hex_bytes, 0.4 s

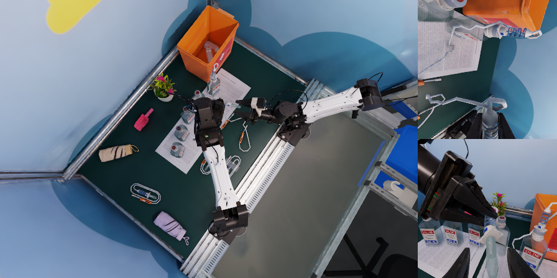R 121 705 265, -97 1 25, 25 -1 97, 39. L 48 700 282, 33 57 75, 14 -82 56, 17. Camera 941, 0 98 18, 100 0 0

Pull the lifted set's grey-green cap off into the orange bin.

80080080080080080093280180A7FB800800800FFF
